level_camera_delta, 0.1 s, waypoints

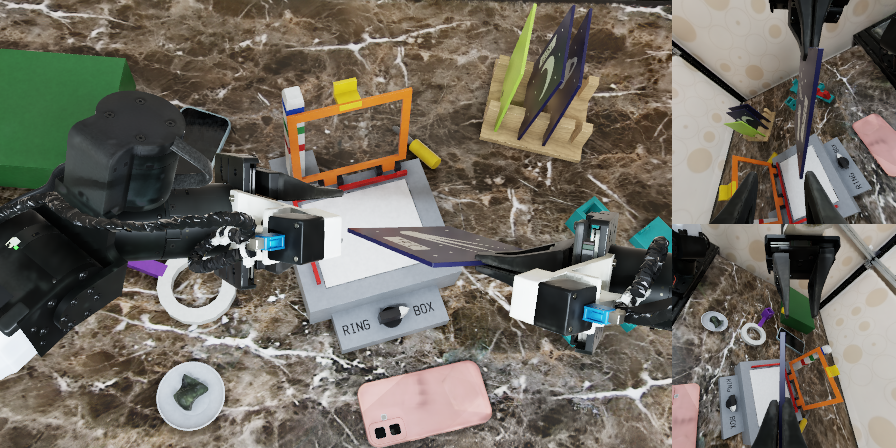R 147 539 203, -88 38 30, 5 -55 83, 4. L 11 546 247, 89 39 23, -2 53 -85, 35. Camera 850, 3 92 40, 100 -4 0

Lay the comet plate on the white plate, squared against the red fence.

R500499501502501500496 L503487494504503498501
